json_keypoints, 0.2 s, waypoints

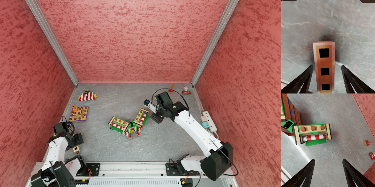R 284 -142 194, 43 26 -87, 81 -54 24, 69. L 152 388 24, 23 11 -97, 48 -88 1, 70. Camera -122 -36 893, 63 -1 -77, -1 -100 1
{"right": {"points": [232.6, -172.3, 298.1, 247.8, -117.8, 183.4, 319.5, -165.2, 204.6]}, "left": {"points": [125.4, 375.1, 140.1, 174.0, 348.4, 24.4, 130.9, 427.9, 23.4]}}

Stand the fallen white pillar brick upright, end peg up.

{"right": {"points": [232.3, -172.8, 297.5, 247.7, -118.3, 182.7, 319.7, -166.3, 204.2]}, "left": {"points": [124.4, 375.9, 139.2, 173.4, 352.2, 23.3, 129.6, 430.0, 23.3]}}
